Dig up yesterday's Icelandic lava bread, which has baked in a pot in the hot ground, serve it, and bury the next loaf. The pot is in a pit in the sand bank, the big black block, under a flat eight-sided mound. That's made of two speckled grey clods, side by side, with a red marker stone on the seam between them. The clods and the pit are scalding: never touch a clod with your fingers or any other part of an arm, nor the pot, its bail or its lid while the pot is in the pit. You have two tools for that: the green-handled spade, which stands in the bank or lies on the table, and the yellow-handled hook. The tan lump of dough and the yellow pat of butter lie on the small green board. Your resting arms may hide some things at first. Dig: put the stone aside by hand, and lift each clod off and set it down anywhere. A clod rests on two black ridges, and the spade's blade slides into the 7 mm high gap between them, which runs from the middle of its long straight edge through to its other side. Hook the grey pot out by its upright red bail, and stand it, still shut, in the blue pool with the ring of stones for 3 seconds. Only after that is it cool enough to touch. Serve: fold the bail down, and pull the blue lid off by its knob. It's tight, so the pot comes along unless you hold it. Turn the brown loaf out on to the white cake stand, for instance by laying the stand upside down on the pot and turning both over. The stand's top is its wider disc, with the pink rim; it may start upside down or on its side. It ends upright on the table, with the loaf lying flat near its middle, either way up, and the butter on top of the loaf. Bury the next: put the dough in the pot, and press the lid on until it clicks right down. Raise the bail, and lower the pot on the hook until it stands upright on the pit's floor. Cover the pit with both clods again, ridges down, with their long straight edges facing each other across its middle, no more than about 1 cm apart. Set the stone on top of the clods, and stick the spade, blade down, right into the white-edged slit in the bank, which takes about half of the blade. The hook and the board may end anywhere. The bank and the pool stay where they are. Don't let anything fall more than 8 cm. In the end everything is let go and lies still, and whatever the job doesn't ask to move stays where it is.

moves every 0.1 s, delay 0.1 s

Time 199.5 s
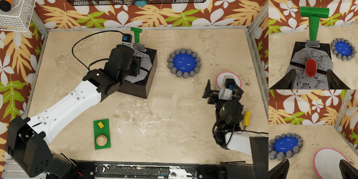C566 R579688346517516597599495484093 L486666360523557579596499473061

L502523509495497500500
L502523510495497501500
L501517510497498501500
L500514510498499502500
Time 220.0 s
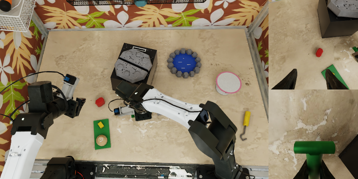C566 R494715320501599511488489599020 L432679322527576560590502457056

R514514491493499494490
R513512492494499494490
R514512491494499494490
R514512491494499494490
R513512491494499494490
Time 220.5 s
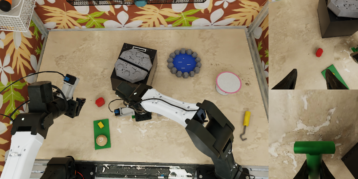C566 R494715320502599511488490599020 L432679322527576560590502457056

R512511491494499494490
R509508492496499496490
R506504495497500497490
R503501497
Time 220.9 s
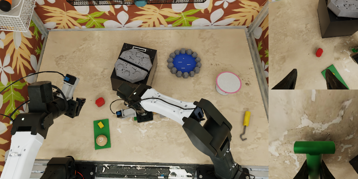C566 R497718318506600506487495599020 L432679322527576560590502457056

hold
hold
hold
hold
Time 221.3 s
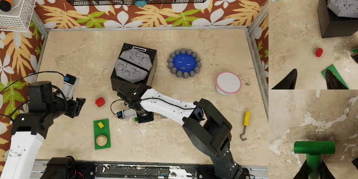C566 R498718318507600505487496599020 L432679322527576560590502457056

R500500501501500500531
R499500501501500501531
R500500501501500501526
hold
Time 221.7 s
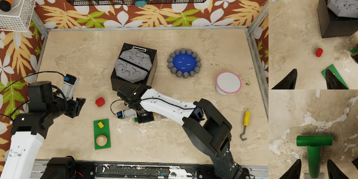C566 R498718318507600505487496599049 L432679322527576560590502457056

hold
R498498502
R498498502
R499498502
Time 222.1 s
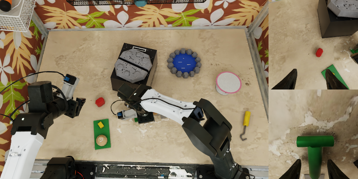C566 R498719318507600505487496599049 L432679322527576560590502457056

R500486500502501503500 L503491492496499501500
R500473499504501505500 L507483484492498501500
R499462501506503508500 L525467482496504501500
R497455505507505511500 L540457485503510500500
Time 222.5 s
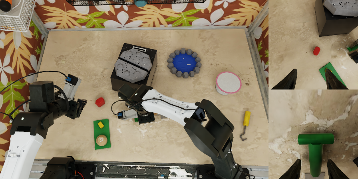C566 R498715318503600508487493599049 L436674319529578556589500454056

R516459510507517513500 L556465484506518499500
R536465514506528514500 L562475485508522498500
R556472516506536514500 L567489490508527497494
R560473518507539516500 L572495496510532495494
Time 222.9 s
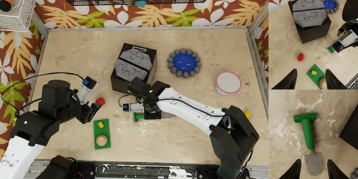C566 R510704320496599515511486598049 L457666311547573549571502430054

R559479514508539517500 L572507506511532493495
R558483511508539517500 L573517509512533492500
R557489507509539517500 L567528513512531492500
R556492506509538517500 L564531516513530491500
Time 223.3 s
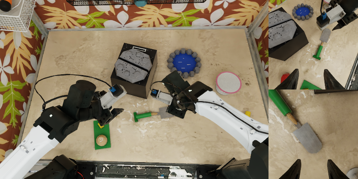C566 R534699322492596525552483584049 L477676311563570533545502410049

R555496503511538516500 L556532518515525489500
R554498503512537516500 L551536520516522488500
R553501501513537516500 L541540518514516489500
R553501501514537515500 L534539517513511490500
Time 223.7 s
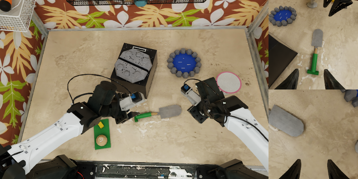C566 R554700318493593535580484558049 L489691314572566522526504404049

R552502501516536514500 L521536508507506494500
R551502501517535513500 L512534499501503499500
R553502500518533510500 L507518498
R555501500519531508500 L505507501
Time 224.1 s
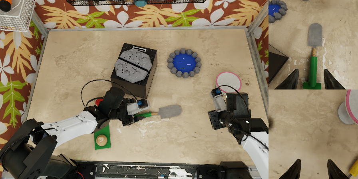C566 R577704312502587549599490513049 L494707313574565518519505402049

R559498499521530504500 L503500503
R562495499522529502500 L502500503
R558491499520524498500 L501502502
R554489499517519495500 L501502502
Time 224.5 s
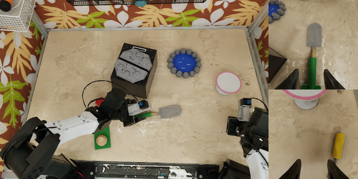C566 R598707305521579557596494473049 L495706314575564518519506402049

R540492499511514495500 L501503501
R531498498507511496500 L500503501
R517498502505505497500 L500502500
R510497505504501497500
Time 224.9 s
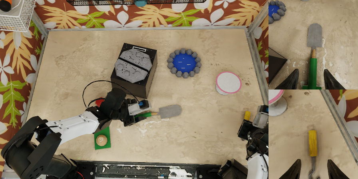C566 R608709301532576556590494457049 L495707314575564519519506402049

R506492508504499497500
R505491509505498497500
R504492509504498497500
R504492509504498497500
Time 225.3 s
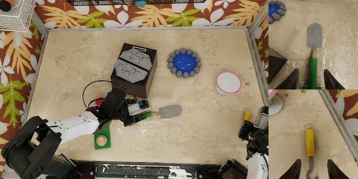C566 R609708301533575557590494457049 L495707314575564519519506402049

R503493507503499497500
R502494506503499498500
R501495504
R501497502
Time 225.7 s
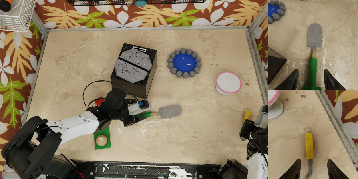C566 R610707302534573559590493457049 L495707314575564518519506402049

R500498501
hold
hold
R500503501498499501500 L504509501499502502500
R499506501496497502500 L509518501498504503500
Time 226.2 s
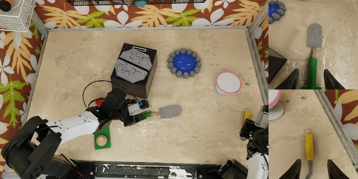C566 R610707303534573559590493457049 L495708314575564518519506402049

R498512504492496505500 L512521502498505504500
R497516506489495507500 L515515505500505503500
R498517508489495507500 L516507508501504501500
R499518507490495507500 L515506509501503500500
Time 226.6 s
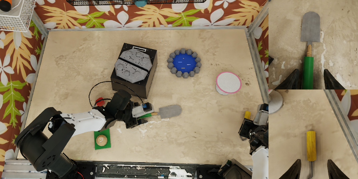C566 R609714303525582551592496462049 L497717312571570511516500401049

R500516506491497506500 L510503508
R501513506493498506500 L507498506
R501507505496499504500 L505495505
R501503503498499502500 L504495504
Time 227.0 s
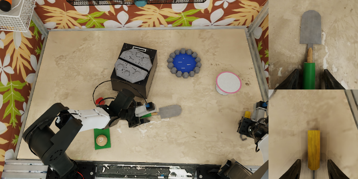C566 R609719304517588544593500464049 L499719313571570510515500401049

L504495504
L504495504
L504496504
L503497503
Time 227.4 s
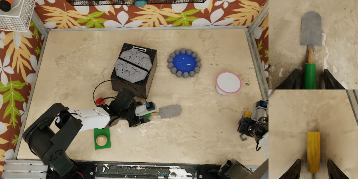C566 R609719305517588544593500464049 L500718314571569511515501401049

hold
R498501499
R498501498
R498501498
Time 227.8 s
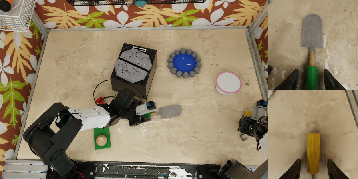C566 R609719305517588544593500464049 L500717315571569511514502401049

R498501498
R499501499
hold
hold
